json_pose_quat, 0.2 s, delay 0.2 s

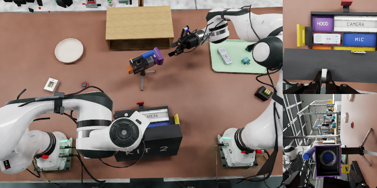R 502 -158 195, -44 90 0, 0 0 -100, 90. L -3 69 287, 3 2 -100, 11 -99 -2, 11. Camera -57 17 1048, 33 0 -94, -2 -100 0
{"right": {"position": [0.502, -0.158, 0.195], "rotation": [0.689, -0.689, -0.158, 0.158], "gripper": 0.090}, "left": {"position": [-0.003, 0.069, 0.287], "rotation": [0.011, -0.998, -0.053, -0.016], "gripper": 0.011}}

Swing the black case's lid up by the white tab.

{"right": {"rotation": [0.690, -0.688, -0.159, 0.157]}, "left": {"position": [-0.081, 0.061, 0.294], "rotation": [0.002, -0.998, -0.057, -0.001], "gripper": 0.000}}
